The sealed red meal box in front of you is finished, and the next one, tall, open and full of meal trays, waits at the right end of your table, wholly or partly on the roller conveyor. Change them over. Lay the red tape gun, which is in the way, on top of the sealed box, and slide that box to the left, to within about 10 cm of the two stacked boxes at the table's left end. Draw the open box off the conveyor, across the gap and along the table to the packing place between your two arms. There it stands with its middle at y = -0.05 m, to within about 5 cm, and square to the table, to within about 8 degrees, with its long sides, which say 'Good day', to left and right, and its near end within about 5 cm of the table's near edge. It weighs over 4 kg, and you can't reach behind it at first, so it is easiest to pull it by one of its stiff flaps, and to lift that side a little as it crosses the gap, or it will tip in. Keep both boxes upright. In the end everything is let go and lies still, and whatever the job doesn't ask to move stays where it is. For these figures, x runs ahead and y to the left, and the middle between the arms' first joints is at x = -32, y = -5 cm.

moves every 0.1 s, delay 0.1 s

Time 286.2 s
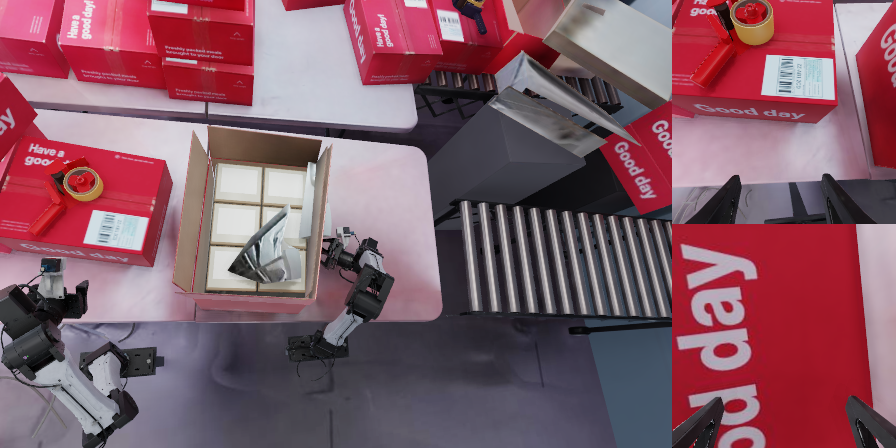C567 R558834343409519536514597482094 L401774293499575566600500501061

R477494499476491513500
R476492488480493510500
R476489480484495508500
R474488480487494506500
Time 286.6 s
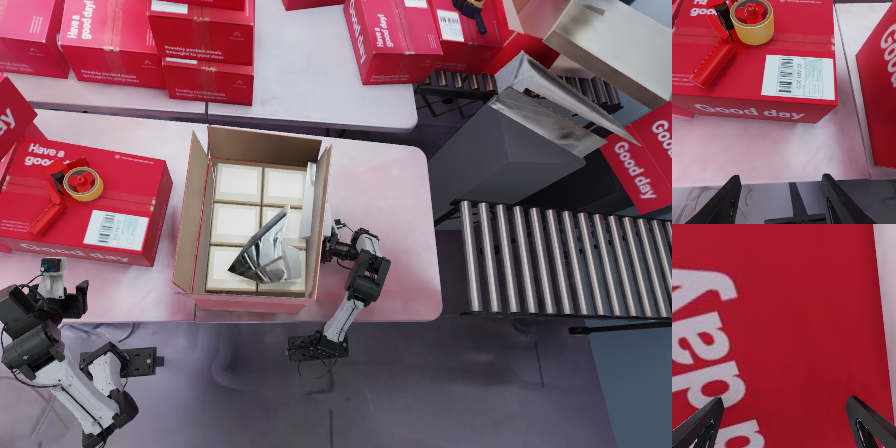C567 R553835347405518525511595472094 L401774293499575566600500501061

R469488478487492506500
R464487476487491505500
R458486473487489505500
R453485471488487504500
R450485471488485503500
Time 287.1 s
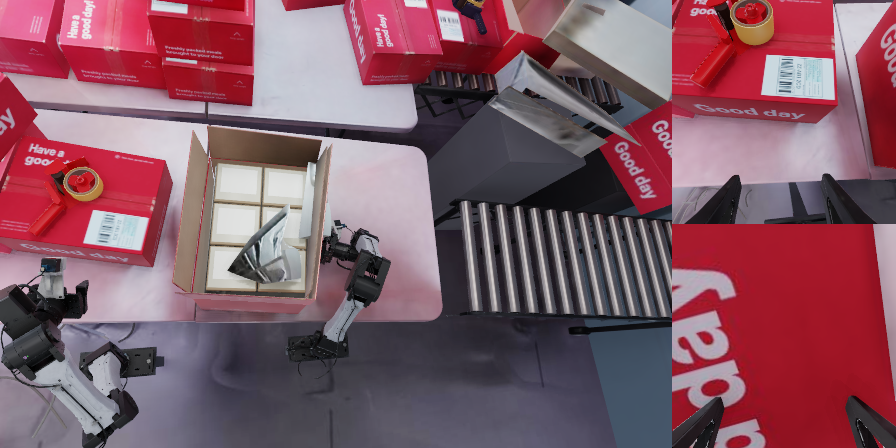C567 R553835347405517525509595471094 L401774293499575566600500501061

R449485471489484503500
R450485471489484503500
R453486472489485502500
R455486472489485502500
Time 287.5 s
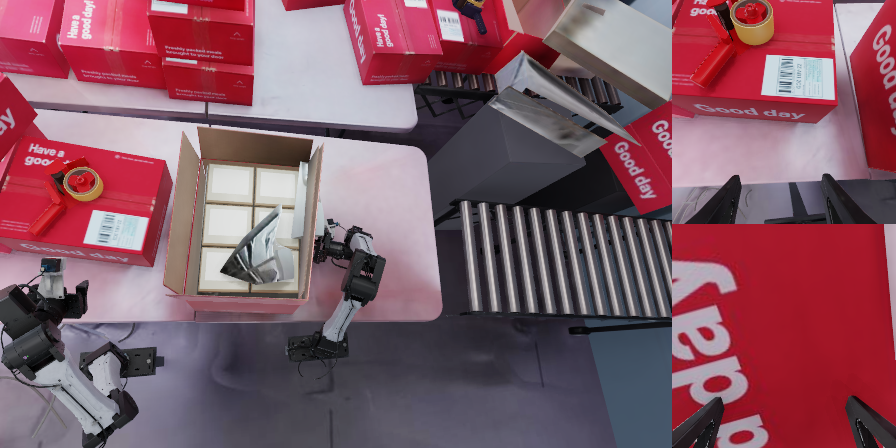C567 R547834346403516519510595471094 L401774293499575566600500501061

R455487473490485502500
R455486473490485502500
R454486473490484502500
R454487473490484502500
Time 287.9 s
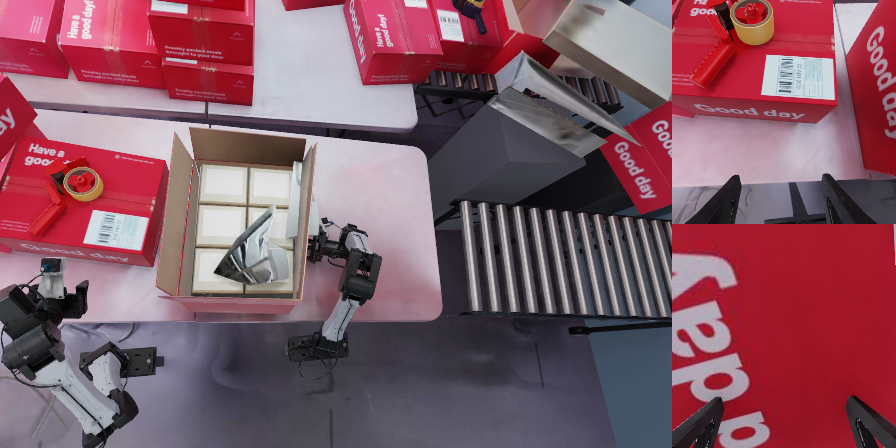C567 R543834345402515515511595471094 L401774293499575566600500501061

R455487474490485502500
R500500500500500500500
R500500500500500500500
R498500499
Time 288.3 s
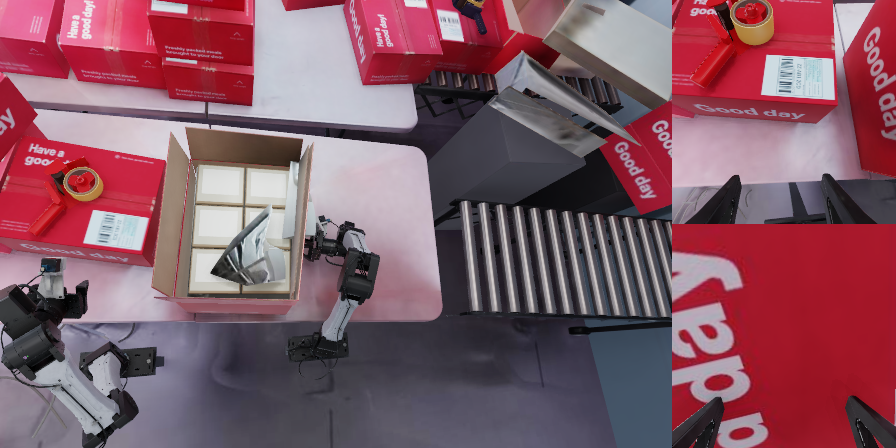C567 R541834346402516514513596477094 L401774293499575566600500501061

R497499496497499501500
R498498495495499501500
R497498494494499502500
R497498493492500502500
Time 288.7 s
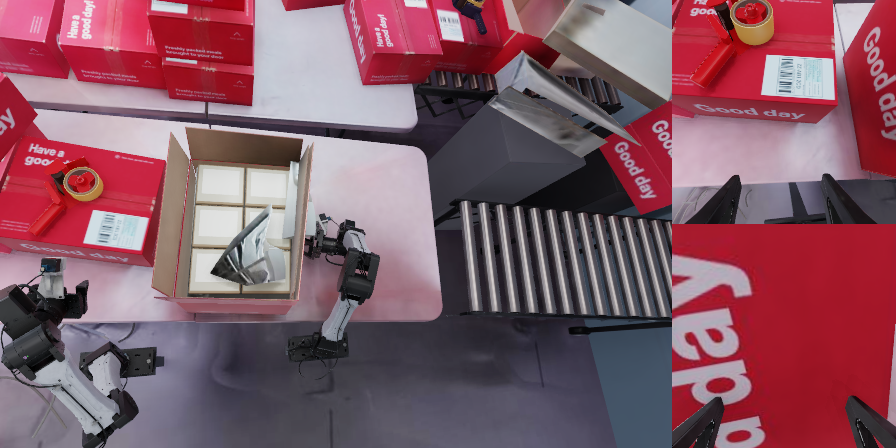C567 R541834347402516514514597482094 L401774293499575566600500501061

R497499492491500502500
R497500491490500502500
R497499490490500502500
R497499490490500503500
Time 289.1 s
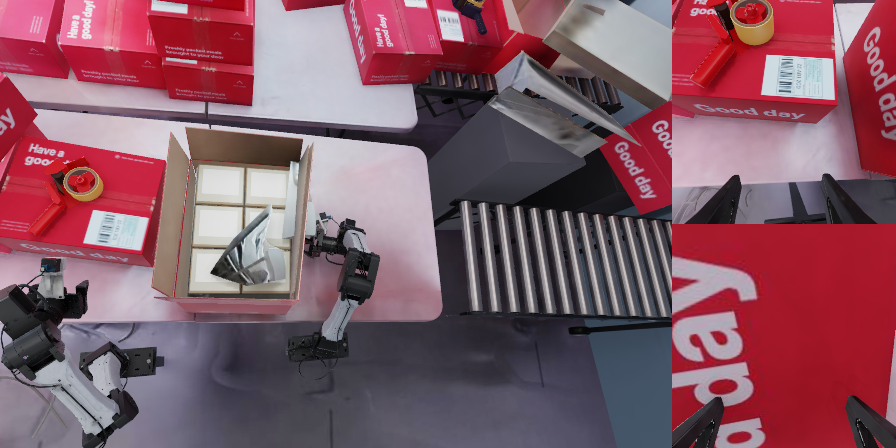C567 R542834348402516515514598485094 L401774293499575566600500501061

R497499490489500503500
R492495482486496503500
R484492475483492503500
R475488469480487503500
R467486463478484503500
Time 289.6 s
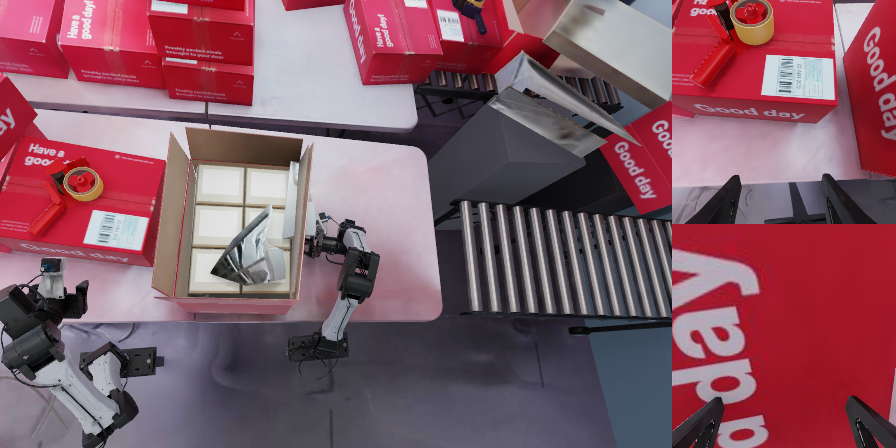C567 R541833347402517512515598483094 L401774293499575566600500501061

R460486464479485504500
R454486466481485504500
R448486468483485504500
R444486470484485504500
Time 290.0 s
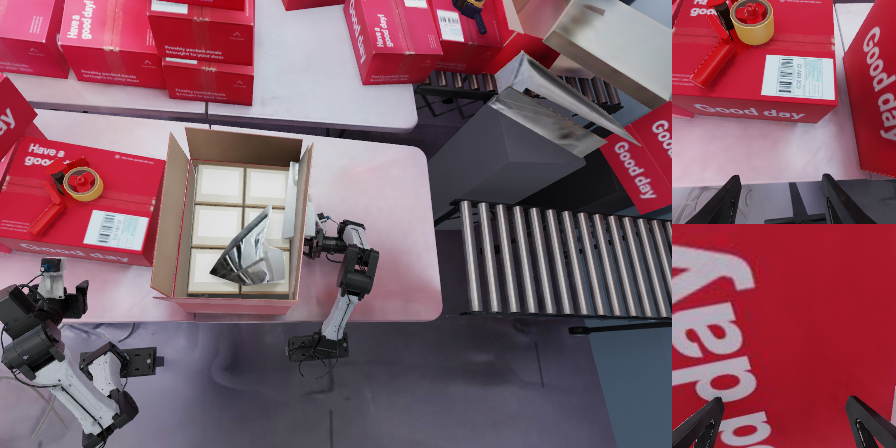C567 R540833346402516508515597480094 L401774293499575566600500501061

R444486471484485504500
R433485468482483504500
R433484470482485505500
R444485471485486503500
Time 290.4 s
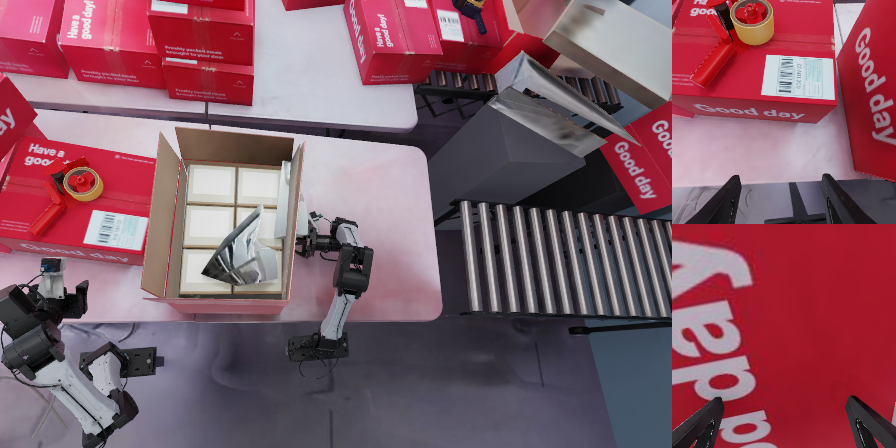C567 R533833345401514503514597479094 L401774293499575566600500501061

R456483473487487502500
R453482470483487502500
R452482470483488502500
R500500500500500500500
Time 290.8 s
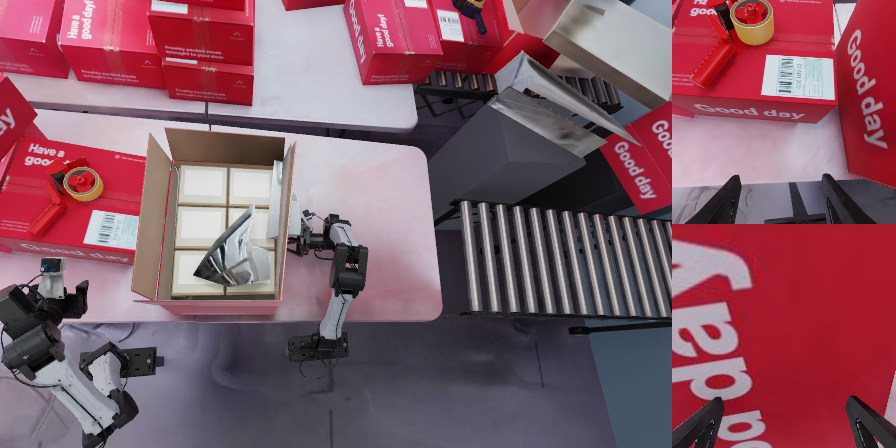C567 R530834346401515501514598485094 L401774293499575566600500501061

R500500500500500500500
R504498497
R502497495496499501500
R502498493493499501500
